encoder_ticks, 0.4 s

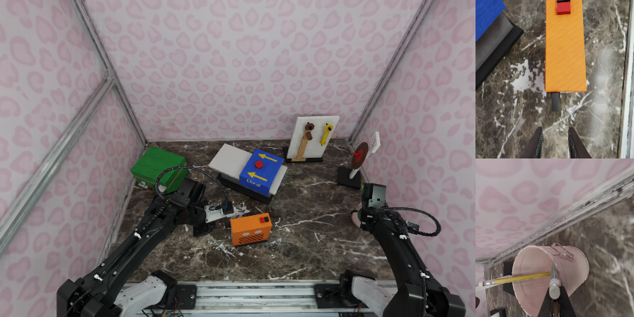R joints -14 61 40 -37 33 96, 227 -452 134, 30 -63 -72, -78 28 -56, 6. L joints -27 63 54 -55 23 49, 195 130 169, 17 -54 -82, -98 -17 -9, 26. Camera -111 64 887, 64 -1 -77, -1 -100 0
1892,2738,2501,1624,2426,3145,6,1741,2766,2665,1421,2314,2607,26

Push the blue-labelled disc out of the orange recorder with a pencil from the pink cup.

1892,2738,2501,1624,2426,3145,0,1744,2758,2669,1422,2326,2602,27
